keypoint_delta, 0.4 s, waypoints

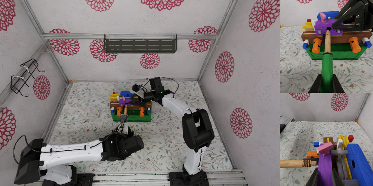R -60 666 493, -93 36 4, 3 -3 100, 22. L -89 679 338, -2 44 90, 100 8 -2, 20. Camera 881, -1 77 64, 100 1 0

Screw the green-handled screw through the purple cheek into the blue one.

R500500500500499522499500478 L502498504482498501521501500
